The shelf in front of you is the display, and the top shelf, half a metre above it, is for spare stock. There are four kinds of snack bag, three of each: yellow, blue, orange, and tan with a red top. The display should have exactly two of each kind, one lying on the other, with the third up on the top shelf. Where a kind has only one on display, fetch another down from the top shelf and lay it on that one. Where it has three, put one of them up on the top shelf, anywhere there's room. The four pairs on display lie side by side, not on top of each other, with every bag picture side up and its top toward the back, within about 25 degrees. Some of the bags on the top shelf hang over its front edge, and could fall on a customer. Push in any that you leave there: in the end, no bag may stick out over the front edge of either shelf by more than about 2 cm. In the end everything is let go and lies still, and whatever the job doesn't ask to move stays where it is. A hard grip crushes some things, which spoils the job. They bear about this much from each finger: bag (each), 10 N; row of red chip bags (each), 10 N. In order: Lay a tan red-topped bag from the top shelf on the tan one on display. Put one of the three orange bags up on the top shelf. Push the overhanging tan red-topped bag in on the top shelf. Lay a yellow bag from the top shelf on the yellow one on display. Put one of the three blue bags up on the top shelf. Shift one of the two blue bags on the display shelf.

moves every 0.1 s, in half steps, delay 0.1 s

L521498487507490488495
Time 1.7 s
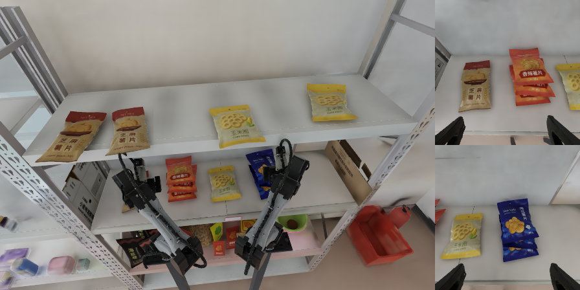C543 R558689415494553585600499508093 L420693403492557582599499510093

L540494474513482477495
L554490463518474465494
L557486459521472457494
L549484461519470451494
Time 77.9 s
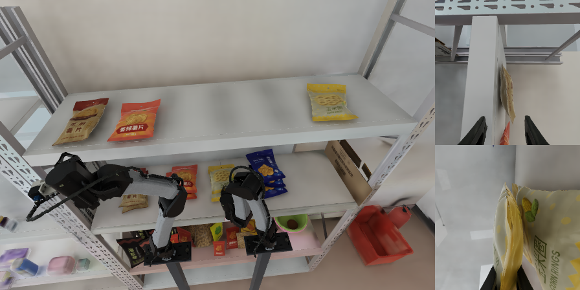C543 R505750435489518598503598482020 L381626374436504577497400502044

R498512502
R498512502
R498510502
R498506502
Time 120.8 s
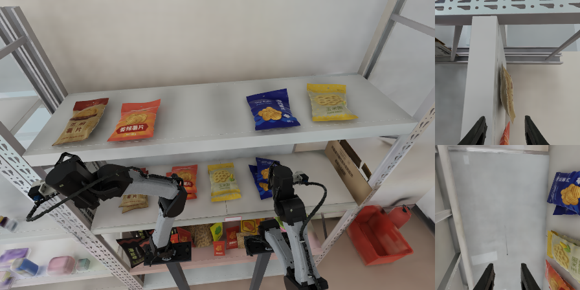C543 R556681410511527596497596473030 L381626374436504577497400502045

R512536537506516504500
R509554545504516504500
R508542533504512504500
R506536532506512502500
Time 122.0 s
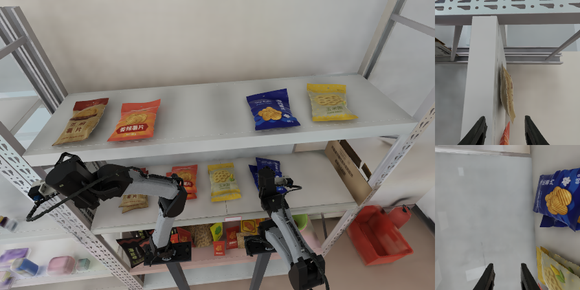C543 R554711429521531593494595469030 L381626374436504577497400502045

R502546530506514504500
R500564534504514502500
R502546524502512502500
R505540522506512502500
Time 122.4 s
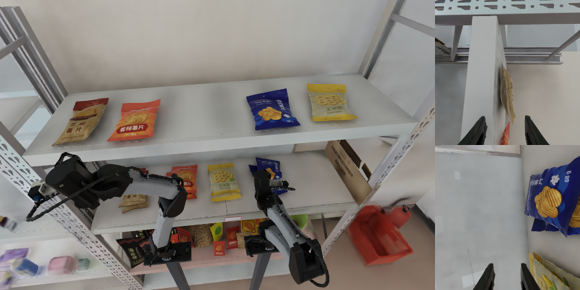C543 R553722434524534591493594467030 L381626374436504577497400502045

R503538522510512505500
R503550520506512502500
R501562518502512502500
R503554516506514504500
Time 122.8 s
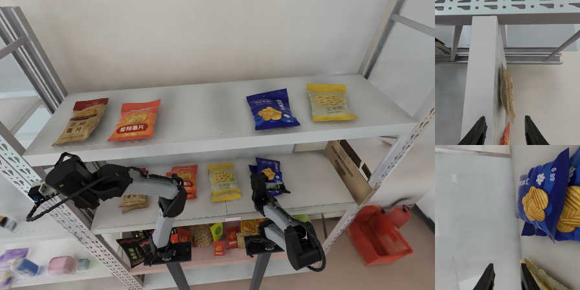C543 R553733437526536590492593465030 L381626374436504577497400502045

R503536512510512505500
R505532510510512505500
R505522508512512505500
R503522508510512505500
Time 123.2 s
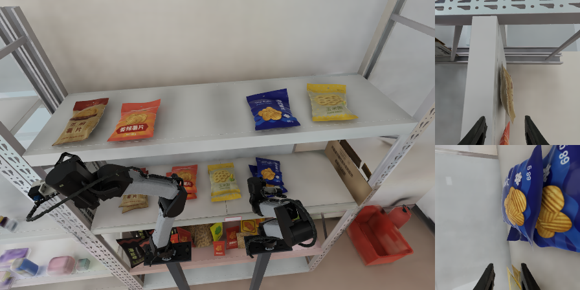C543 R553743439529538588491593463030 L381626374436504577497400502045

R504516504508510504500
R506510502508510502500
R506508500508510502500
R506516496504508502500
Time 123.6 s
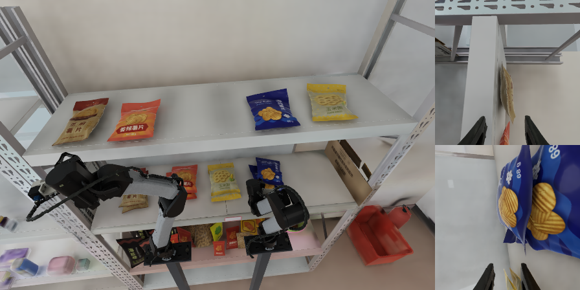C543 R552748440530537588489593465030 L381626374436504577497400502045

R508518495502508500500
R508514497502508500500
R508516497500508500500
R506516496500508500500
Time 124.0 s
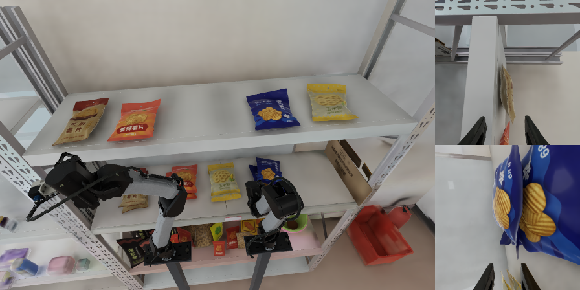C543 R552751440531537588488593465030 L381626374436504577497400502045

R506514494500508500500
R506510494500508500500
R508504495500506500500
R508504493498506498500
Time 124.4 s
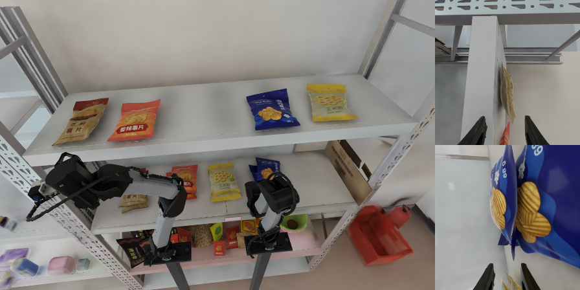C543 R552752440531537588487593466030 L381626374436504577497400502045

R508508493496506498500
R508508493496506498500
R508508493496506498500
R506508492
